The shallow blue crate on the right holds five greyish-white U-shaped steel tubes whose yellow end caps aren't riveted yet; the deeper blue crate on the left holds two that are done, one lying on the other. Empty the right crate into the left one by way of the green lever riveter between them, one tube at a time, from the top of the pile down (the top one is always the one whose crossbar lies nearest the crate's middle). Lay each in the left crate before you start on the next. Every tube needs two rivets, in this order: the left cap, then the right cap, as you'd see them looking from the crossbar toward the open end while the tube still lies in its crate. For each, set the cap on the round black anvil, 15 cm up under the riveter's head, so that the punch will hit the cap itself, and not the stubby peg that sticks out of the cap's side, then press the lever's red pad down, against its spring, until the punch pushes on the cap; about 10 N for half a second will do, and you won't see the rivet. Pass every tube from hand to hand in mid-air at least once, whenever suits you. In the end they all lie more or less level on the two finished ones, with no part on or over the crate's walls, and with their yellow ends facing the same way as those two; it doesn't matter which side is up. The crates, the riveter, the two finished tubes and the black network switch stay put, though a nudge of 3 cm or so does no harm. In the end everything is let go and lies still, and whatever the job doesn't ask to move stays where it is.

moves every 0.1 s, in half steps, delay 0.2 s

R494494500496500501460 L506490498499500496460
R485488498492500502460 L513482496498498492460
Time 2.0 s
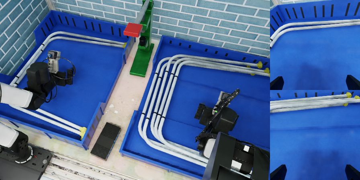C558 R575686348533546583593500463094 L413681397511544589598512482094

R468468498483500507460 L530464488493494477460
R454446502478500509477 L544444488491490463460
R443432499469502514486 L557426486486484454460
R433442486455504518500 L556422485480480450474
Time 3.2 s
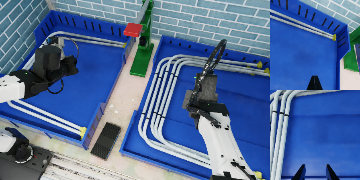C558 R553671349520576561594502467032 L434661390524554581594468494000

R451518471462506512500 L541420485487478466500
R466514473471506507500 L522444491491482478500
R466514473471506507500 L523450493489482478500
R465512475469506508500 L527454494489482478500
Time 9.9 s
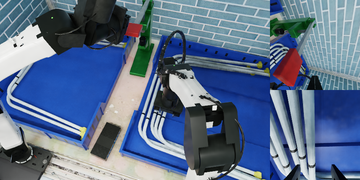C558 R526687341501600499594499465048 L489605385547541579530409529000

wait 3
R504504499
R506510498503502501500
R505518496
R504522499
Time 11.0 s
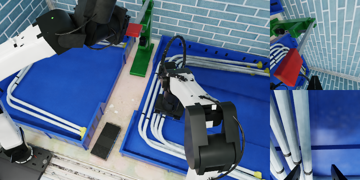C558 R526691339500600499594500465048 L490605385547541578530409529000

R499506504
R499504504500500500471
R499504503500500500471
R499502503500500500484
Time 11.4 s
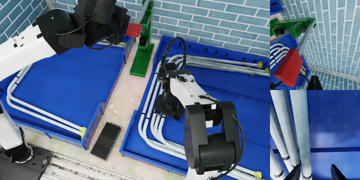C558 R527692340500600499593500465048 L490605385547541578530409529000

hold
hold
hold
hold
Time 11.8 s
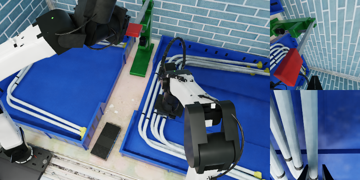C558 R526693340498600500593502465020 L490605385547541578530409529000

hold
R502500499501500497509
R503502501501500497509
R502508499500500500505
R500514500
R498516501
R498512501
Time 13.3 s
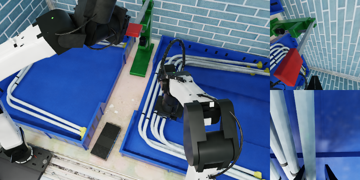C558 R526695340499600499594500465028 L490605385547541578530409529000

hold
hold
R492498502502500499472 L502500499
R487498504502500499472 L504504499
R492498502499502498489 L506506498498500501500
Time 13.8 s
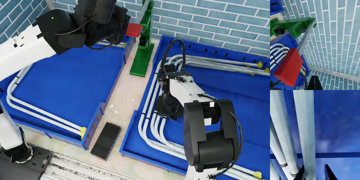C558 R526695340499600500594501465020 L490605385547541578530409529000

R495498504499502498489 L507510496
R495490504499502498489 L509510495
R492484502 L509512495496500501500
R491462505 L508512498
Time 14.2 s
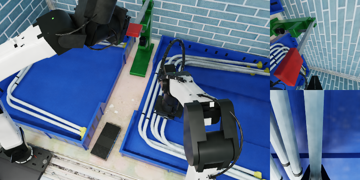C558 R526695340498600500594502465012 L490605385547541578530409529000

R489442506 L506512500
R485418500499498498490 L504512501
R486402496503494497490 L504512501
R482396476505482496490 L504510499
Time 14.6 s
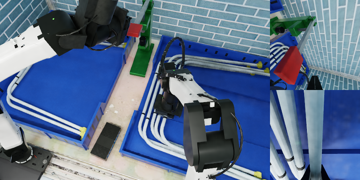C558 R525692340497600498594502465012 L490605385547541578530409529000

R479392460507470496490 L504510499
R476398445508456498490 L502506499
R476408436508448498490
R486434456506460498490 L498496501
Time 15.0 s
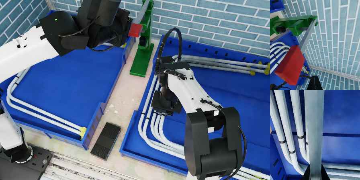C558 R521680337496600497596503473012 L491607385547542578530410530000

R491444451506458498490 L498494501
R492452442503456497490 L498492501
R492452429506448498490 L498492501
R494448422508442500490 L498494501
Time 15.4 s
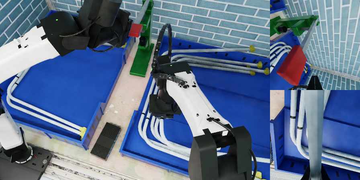C558 R518671329495600498600505494012 L491607385547543577531410531000

R508454426508442500490
R516462432508440498490
R528470437508440498490
R536474441508438498490
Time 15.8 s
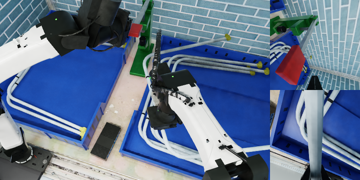C558 R517665317493600499598507520012 L491607385547542577531410531000

R548476447508438498490
R556476453510438497490
R568480458507438496490
R573482460507434496490
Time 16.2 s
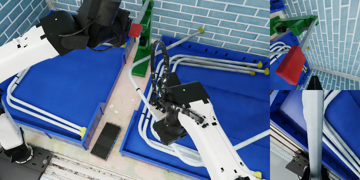C558 R522663307493600497588508547012 L491607385547542577531410531000

R582484466506434494490
R584486467508434491490
R583488472508436491490
R584490474506438494490
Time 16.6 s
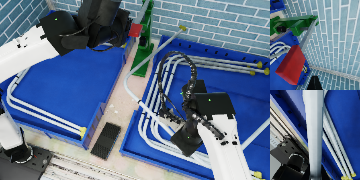C558 R532661301493600497576508565012 L491607385547542577531410531000

R581490479507444496490
R578492482505448496490
R551492490505456496490
R542492495505460496490
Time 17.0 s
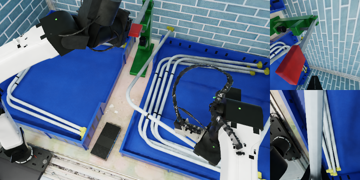C558 R548660296496600497559505580012 L491607385547542577531410531000

R541492498506466498490
R542492499506474500490
R539492503506478498490
R532490507506480498490
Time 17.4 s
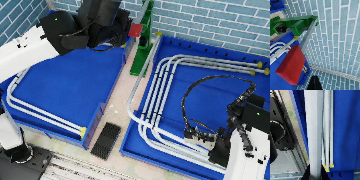C558 R555661292496600496547505588012 L491607385547542577531410531000

R528488508508482498490
R526486511508486498490
R523484512508488498490
R521484512508490498490
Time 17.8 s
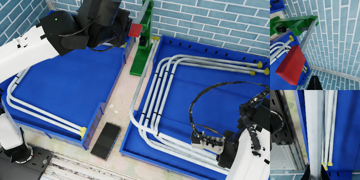C558 R560661291496600495541506591012 L491607385547542577531410531000

R520486510508492498490
R522486510508492498490
R518484511506494498490
R512484513506496498490
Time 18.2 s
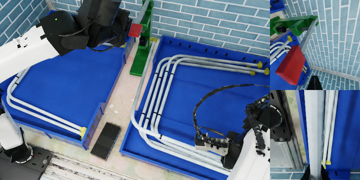C558 R562661290496600495538506592012 L491607385547542577531410531000

R509484514508496498490
R506486513508498498490
R504486513508498498490
R504486513508498498490
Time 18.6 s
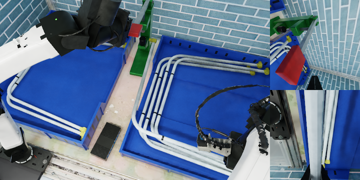C558 R564661290496600495536507593012 L491607385547542578531410531000

R504488511506500498490
R500492508
R497496505
R497500503
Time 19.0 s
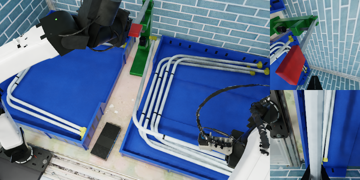C558 R565660291497600497536504593012 L491607385547542578531410531000

R497500503
R496500501
R496500501
hold
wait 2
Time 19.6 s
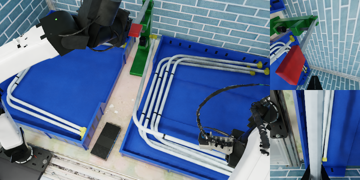C558 R565659291497600497536503593012 L491607385547542578531410531000

hold
R487506504500506500490
R477510505500512500490
R456512512500512500490
R445512511500510500490
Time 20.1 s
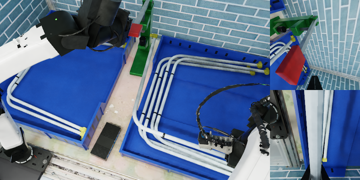C558 R564659292497600498536503593012 L491607385547542578531410531000

R449510510500508500490
R458510507500506500490
R468512504498504501490
R475512501
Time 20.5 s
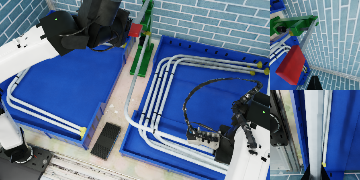C558 R556660295497600499537502593012 L491607385547542578531410531000

R483516499499502498490
R489520499501500497490
R495524497
R500524500
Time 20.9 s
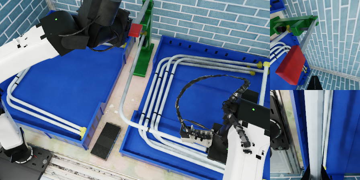C558 R553661296496600498536503593012 L491607385547542578531410531000

R503522503
R503520501501500497490
R500518500
R499514498
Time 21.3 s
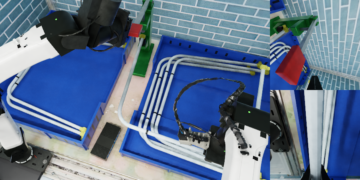C558 R552663296496600497536504593012 L491607385547542578531410531000

R499512498
R502510499
R502510499
R502510499
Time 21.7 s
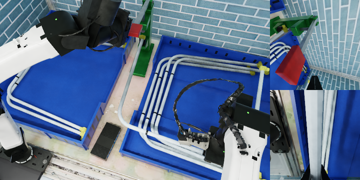C558 R552664296496600497536504593012 L491607385547542578531410531000

R502506499
hold
hold
hold
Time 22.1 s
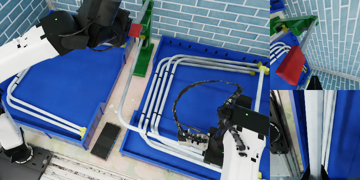C558 R552665295496600498536503593012 L491607385547542578531410531000

hold
L500530500491500505500
L502562499484500509500
L501592497475500514500
L505588494477502514500
